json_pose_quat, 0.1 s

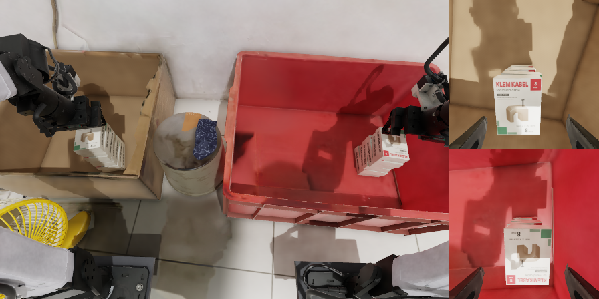R 353 -435 200, 26 -4 -97, -14 -99 0, 85. L 349 362 214, 25 3 -97, 17 -99 1, 85. Camera 46 6 730, 43 1 -90, 3 -100 0
{"right": {"position": [0.353, -0.435, 0.200], "rotation": [0.011, 0.989, -0.071, 0.130], "gripper": 0.085}, "left": {"position": [0.349, 0.362, 0.214], "rotation": [0.007, -0.988, -0.084, -0.126], "gripper": 0.085}}

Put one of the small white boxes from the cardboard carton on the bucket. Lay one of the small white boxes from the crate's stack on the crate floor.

{"right": {"position": [0.349, -0.436, 0.191], "rotation": [0.008, 0.990, -0.070, 0.122], "gripper": 0.084}, "left": {"position": [0.348, 0.365, 0.207], "rotation": [0.008, -0.988, -0.093, -0.122], "gripper": 0.084}}
